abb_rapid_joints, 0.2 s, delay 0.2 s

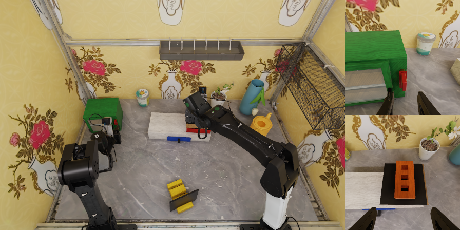R joints 39 109 103 -45 32 33, 438 -61 238, 75 -7 -66, -9 -100 1, 74. L joints 11 109 35 61 13 3, 461 360 102, 98 -4 -22, -4 -100 0, 31. Camera -130 61 894, 65 0 -76, 0 -100 0
T_ROB_R: MoveAbsJ [39.4,109.5,103.2,-44.8,32.1,32.9], vmax, fine, tool0;
T_ROB_R: g_MoveTo 73.5;
T_ROB_L: MoveAbsJ [11.2,109.0,34.9,61.4,13.3,3.2], vmax, fine, tool0;
T_ROB_L: g_MoveTo 30.8;

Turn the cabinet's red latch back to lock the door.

T_ROB_R: MoveAbsJ [39.4,109.5,103.2,-44.8,32.0,32.9], vmax, fine, tool0;
T_ROB_R: g_MoveTo 73.7;
T_ROB_L: MoveAbsJ [10.4,112.1,39.4,60.6,12.1,3.0], vmax, fine, tool0;
T_ROB_L: g_MoveTo 19.7;
